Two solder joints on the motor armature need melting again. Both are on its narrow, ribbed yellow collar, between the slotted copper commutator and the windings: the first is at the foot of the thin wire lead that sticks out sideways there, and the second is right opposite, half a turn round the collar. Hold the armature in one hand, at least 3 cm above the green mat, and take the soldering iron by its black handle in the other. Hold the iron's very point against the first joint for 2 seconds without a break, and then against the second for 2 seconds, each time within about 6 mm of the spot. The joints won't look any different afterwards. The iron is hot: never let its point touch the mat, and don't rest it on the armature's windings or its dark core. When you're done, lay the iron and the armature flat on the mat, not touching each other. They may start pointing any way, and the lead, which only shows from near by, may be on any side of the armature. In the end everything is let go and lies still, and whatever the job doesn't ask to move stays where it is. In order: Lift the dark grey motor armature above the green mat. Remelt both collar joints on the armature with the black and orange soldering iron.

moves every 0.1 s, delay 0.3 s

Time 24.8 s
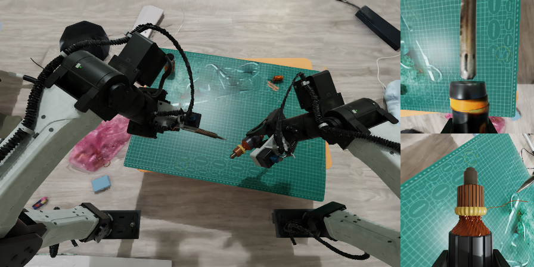C570 R532640294435576499444453568037 L477625301525596508478514404024

R499489498503500504490 L501496502
R499489498503500504490 L501496502
R499489498503500504490 L501496502
R499489497502500504490 L501496502
R499489497502500504490 L501497501
R499489497502500504490
R499489498503500504490
R499489498503500504490
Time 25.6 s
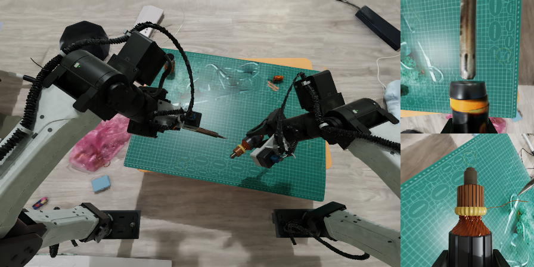C570 R533639294435576500444453569037 L478624302526596509478515404024

R499490498502500504490
R499493498502500503490
R499494498501500503490
R499494498501500503490
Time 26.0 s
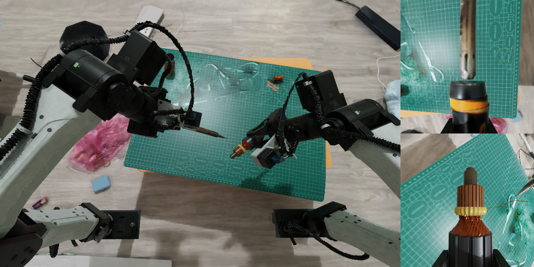C570 R532638294434575500445452568037 L478624302526596509478515404024

R499494499502500503490
R499494499502500503490
R499494499502500502490
R499493499502500503490
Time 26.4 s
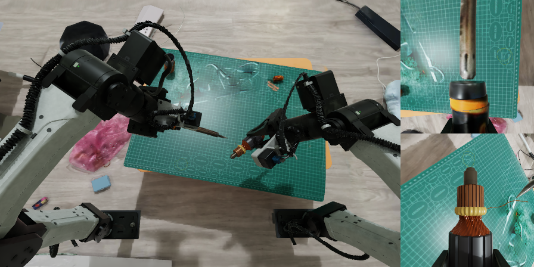C570 R532638293434575500445452568037 L478624302526596509478515404024

R499493499502500503490
R499493499502500503490
R499493499502500503490
R499493499502500502490
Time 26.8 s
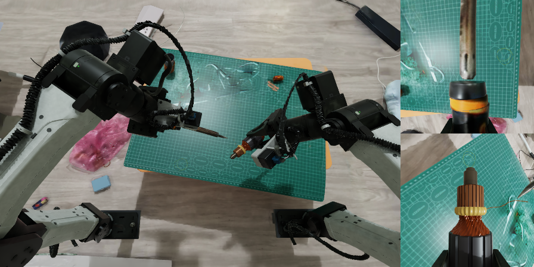C570 R532639293434575500445452568037 L478624302526596509478515404024

R499494500
R499496500
R499497501
R499497500
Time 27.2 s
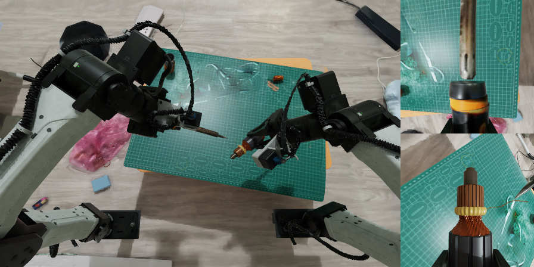C570 R532637293433574501446451568037 L478624302526596509478515404024

R499498500 L502503500498500499490
R499498501 L505507500497501499490
R499497500 L508509499495502498490
R499497500 L510511499495502498490
R499497501 L509511499495501498490
R499497501 L507509499496501498490
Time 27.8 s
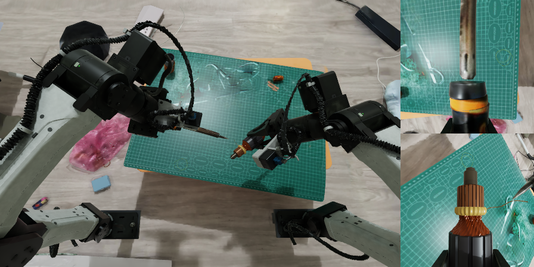C570 R532637293433574501446451568037 L479625302528596506477513404024

R499497500 L506509498495501498490
R499497500 L507511497494501498490
R499497501 L507512496494502498490
R499497501 L505510497495501499490
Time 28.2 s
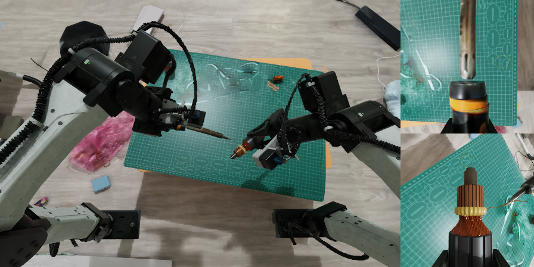C570 R532637293433574501446451568037 L482626302530595503476511404024

R499497501 L503508497496501500490
R499497500 L501507497497500501490
R499497500 L500507497
R499498501 L499506497
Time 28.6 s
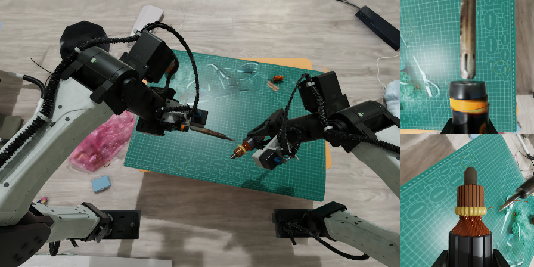C570 R532637293433574501446451568037 L483627302532595501475509404024

R499498500 L499506497
R499497500 L499506497
R499498501 L499506497
R499497501 L499506497
R499498501 L499506497
R499497501 L499506497
R499497501 L499506497
R499498500 L500504498
R499498501 L500502499
R499498501
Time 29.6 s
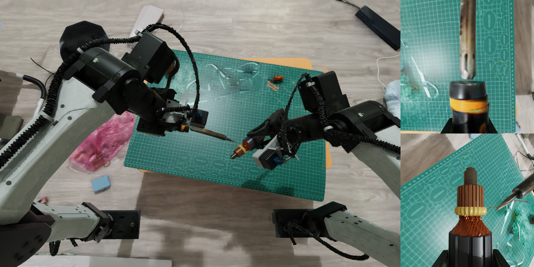C570 R532637293433574501446451568037 L483628301531595500475508403024

R499498501
R499497500 L502502498498500499490
R499498501 L503503498
R499498501 L505505497496501498490
R499498501 L506506496495502498490
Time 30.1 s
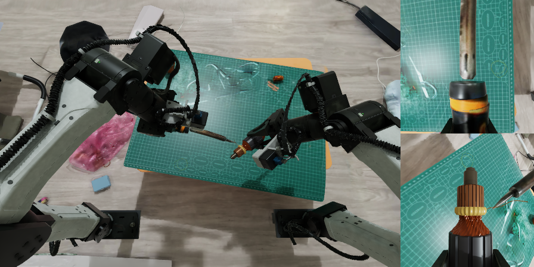C570 R532637293433574501446451568037 L483629301531595499475507403024

R499498501 L506506495495502498490
R499498501 L505505495496502498490
R499498501 L503503495498502498490
R499498501 L502502496
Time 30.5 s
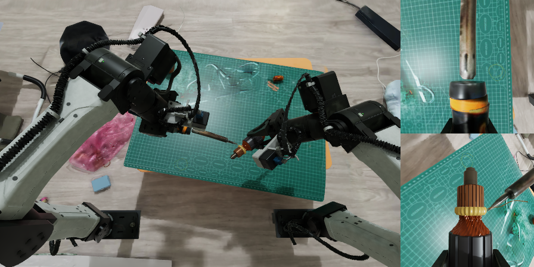C570 R532637293433574500446451568037 L485630301533594495475504403024

R499498501 L501501497
R499498501 L500499497
R499498501 L500499496
R499498501 L500499496
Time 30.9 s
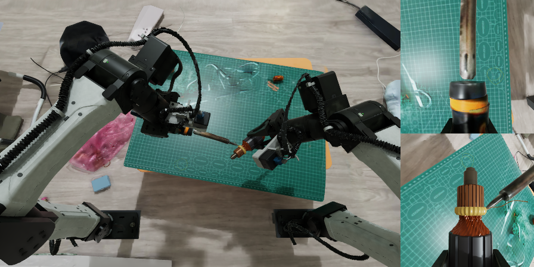C570 R532637293433574500446451568037 L485631300534594494474503403024

R500498501 L500499496
R500498501 L500499496
R499499501 L500499496
L500499496
L500499497
R500499502 L500499496
R500499502 L500499496
L500499497
L500499496
L500499496
L500499496
L500499496
L500499497
L500499497
L499498498500500500490
L499498498
L499498498
L499498498
L499498498
L499499498
L499498499
L500498499
L500498499
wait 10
R503500502499502501490 L495498503
R507502504497503501490 L489497506
R510505515492509500490 L479495512500499500490
R511509523487514499490 L471494516499498500490
R509515529482517498490 L469494512497492500490
R508519529479519497490 L474494506495487501490
R505518529478520497490 L482496496493483501490
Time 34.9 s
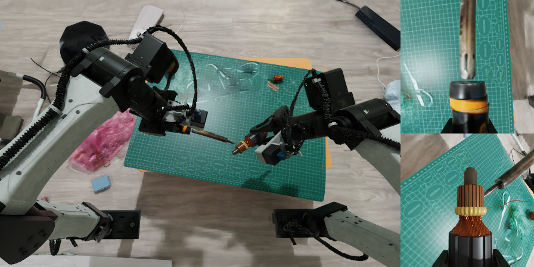C570 R535636299431573504454453575037 L480630303536593494476503403024

R502517529478520497490 L486497489492479501490
R499517530478521497490 L487498486491475501490
R497519530478522497490 L488501485489472501490
R493521530477522496490 L492503487489471501490
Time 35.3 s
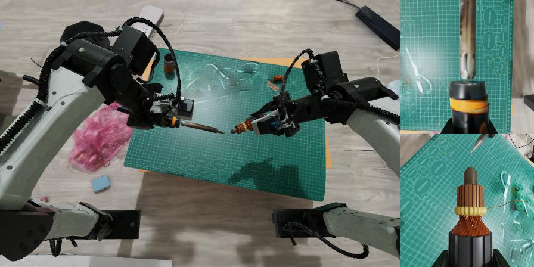C570 R535639309432573504468466589037 L477629304537593495486500401024

R490521530477522496490 L494505487489470501490
R486522530477523495490 L497504489490470501490
R484522529477523494490 L500503490491470501490
R484521522480519494490 L504502493492471501490
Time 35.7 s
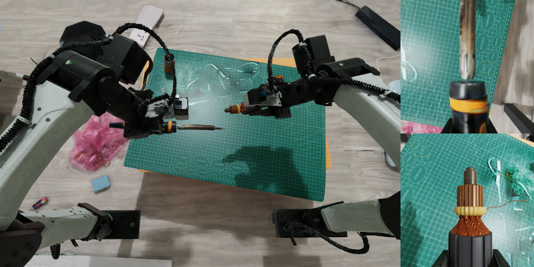C570 R532641321432573504489484598037 L474629298538592495509490401024

R487520517483516494490 L505503496492470501490
R496519507487511494490 L506504498493470501490
R501517500491506494490 L507505500493469501490
R503516496494503494490 L508505502494469502490
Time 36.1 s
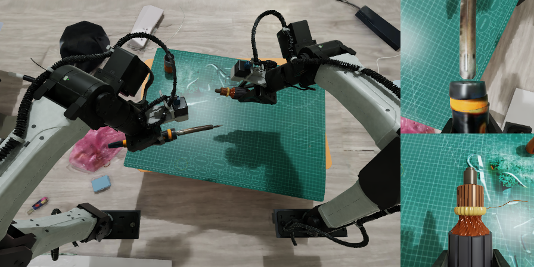C570 R526643332433574504508502600037 L476629291539592494532480407024

R503515495496501494490 L508504505495468502490
R503515495496500494490 L509506509495469503490
R503515495497500494490 L509506513496469503490
R503515495497500494490 L508507520499475503490
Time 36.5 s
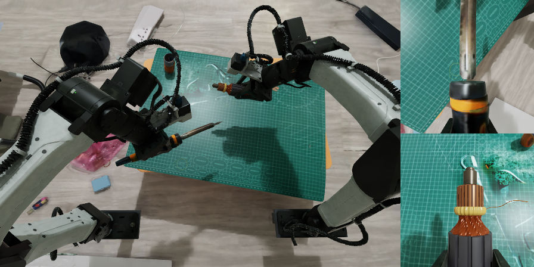C570 R525644333433574504514507599037 L481630287541591493555470422024

R503515495497499494490 L507509524502481503490
R503515495497499494490 L504510525503486504490
R503515495497499494490 L503512525504491504490
R503515495497499494490 L502512526505494505490
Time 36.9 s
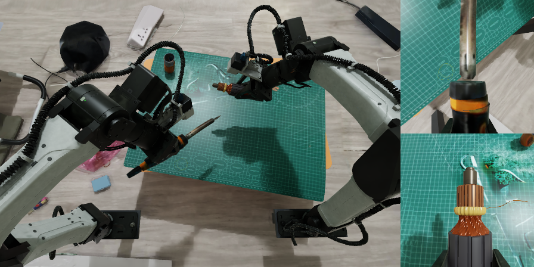C570 R525644333433574504514507599037 L484629287542591496567466434024

R503516495497499494490 L502511526506496504490
R503515494497499494490 L502510526506496504490
R503514494497499494490 L502509527507497504490
R503513494497499495490 L502509527507497504490
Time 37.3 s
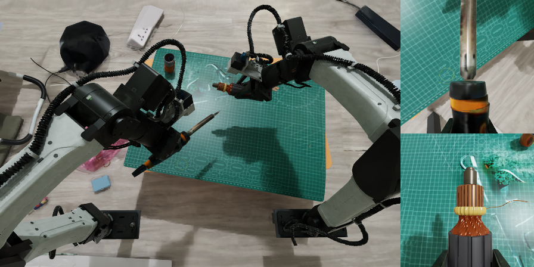C570 R525644333433574505514507599037 L486631289542591497569466436024

R503512494497499495490 L501507526507497504490
R502512494497499495490 L500505524507497503490
R502512494497499495490 L499504522507497503490
R502512494497499495490 L499503522507498503490
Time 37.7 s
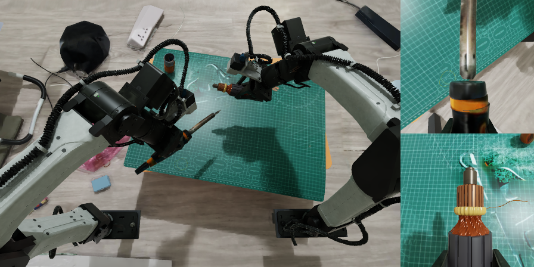C570 R525645334434575505515507599037 L487633290541591497570466436024

R502512494497499496490 L499504521507498503490
R503512494497499496490 L499504521507498503490
R503512494497499496490 L500504520507497503490
R503511494497499496490 L499504520507497504490
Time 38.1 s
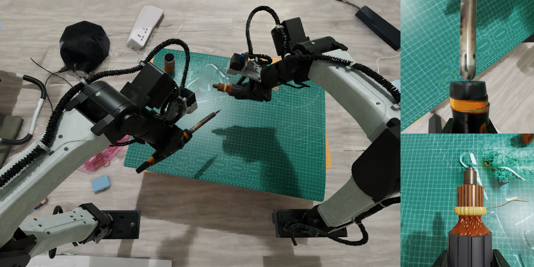C570 R525645334434575505515507599037 L487633291541591497569467436024

R503512494497499496490 L499504520506497504490
R503512494497499496490 L498504520506497504490
R503512494497499496490 L498504520506497503490
R503512494497499496490 L498504520506497503490
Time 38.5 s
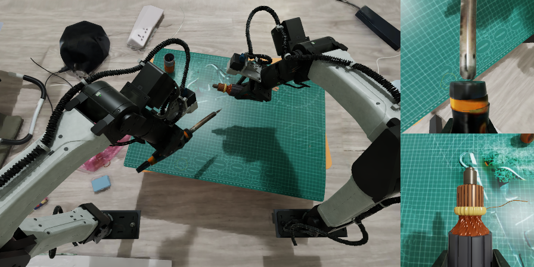C570 R525645334434575505515507599037 L487633291541591498569467436024

R503512494497499496490 L498504520506497503490
R502511494497499496490 L499504519506497504490
R502509494497499496490 L499504519506497503490
R502507493498499497490 L499503517505497503490
R502505494498499498490 L499502516505498502490
R502504494 L499502515505498503490
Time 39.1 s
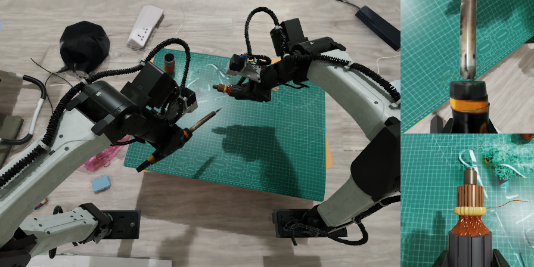C570 R525646334436577504515507599037 L487633292541591499570468436024

R502504494 L499502515505498503490
R502504494 L499502515504498502490
R502504494 L500502515504498502490
R502504494 L500502514504498502490
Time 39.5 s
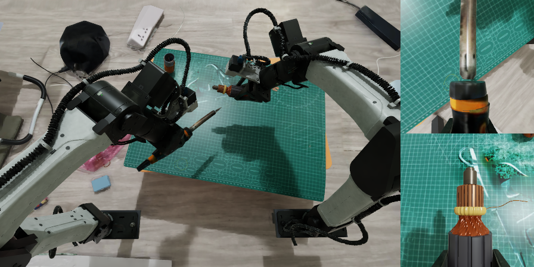C570 R525647334436577504515507599037 L487633292540592499570469435024

R502504494 L500501514504498502490
R501504494 L500501514504498502490
R501503495 L500501514504498502490
R501503496 L500501514504498502490
R501503496 L500501514504498502490
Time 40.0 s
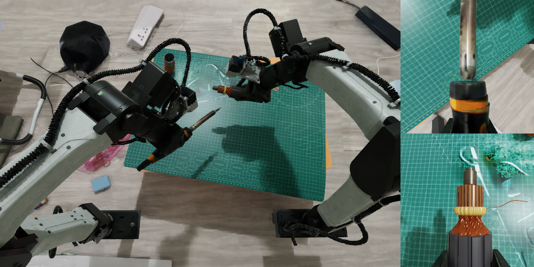C570 R526647333437577504515507599037 L487633292540592499570469435024

R501503496 L500501514504498502490
R501503496 L500500513504498502490
R501503496 L499499510504498501490
R501503496 L499499506503499500490
R501503496 L498499504
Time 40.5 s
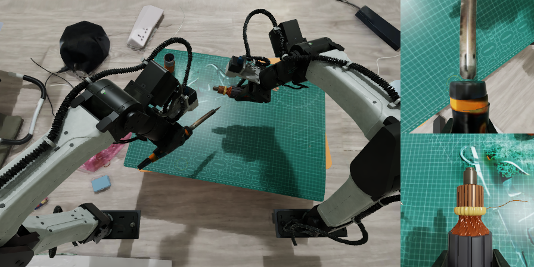C570 R526647333437577503514508599037 L487634294539592501571471435024

R501503496 L498499503
R501503496 L498499502
R501503497 L498499502
R500501498 L498499502
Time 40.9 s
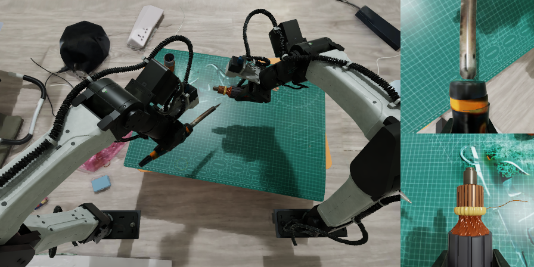C570 R526647333437577503514508599037 L487634295539592502571472435024

R500500499 L498499502
L498499502
L498499502
L499499501
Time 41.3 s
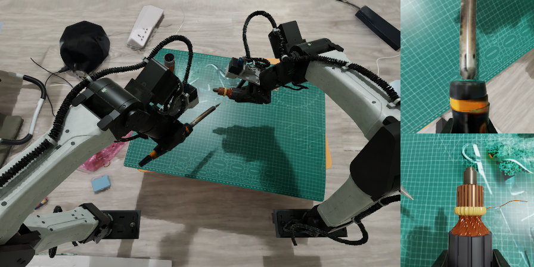C570 R526648332437578502514508599037 L487634295539592502571472435024

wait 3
L502501503
L503502506
L505503508501499500490
L506504510
L507504510
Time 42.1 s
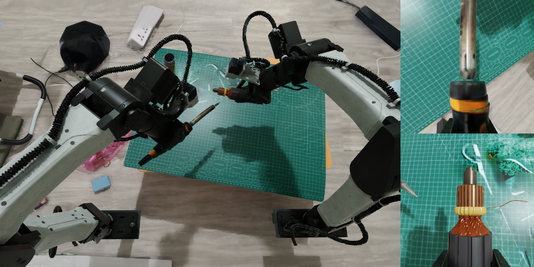C570 R526648332437578502514508599037 L487634296539592504571473435024

L506503509
L506503509501499500490
L505504509
L505504508
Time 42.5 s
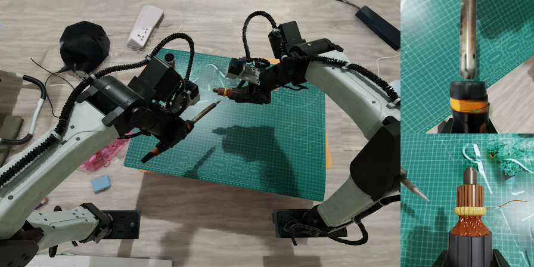C570 R526648332437578502514509599037 L488635298538592504571473435024

L504503506
L503502504
L502501503
L502501503
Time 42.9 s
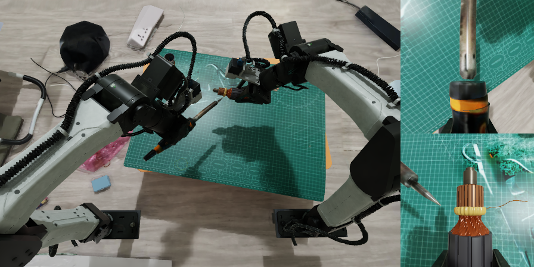C570 R526648332437578502514509599037 L489636300538592505571474435024

L502501503
L502501503
L502501503
L502501502
L502501502
L501501502
L501501501
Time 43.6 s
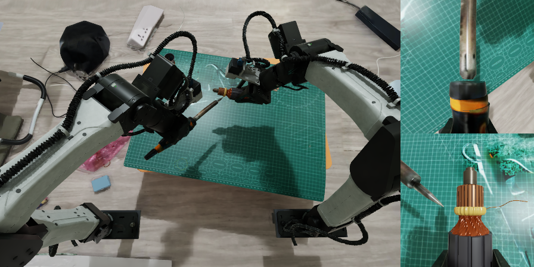C570 R526648332437578502514509599037 L489636300539592505571474435024

L501501501
L501501501
L501501501
L501501501
L501501501
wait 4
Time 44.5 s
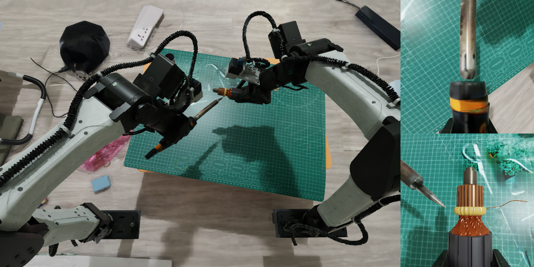C570 R526648332437578502514509599037 L490636300538592505572474435024

L501502503
L502503505501500500490
L502503505
L501503506502499501490
L500502507502499502490
L499502505
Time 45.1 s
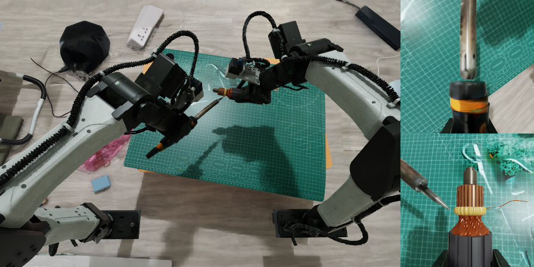C570 R526648332437578502514509599037 L490637302538592506572474435024

L500501504
R499498499 L499501503
R499498499 L499501502
R498498499 L499501502
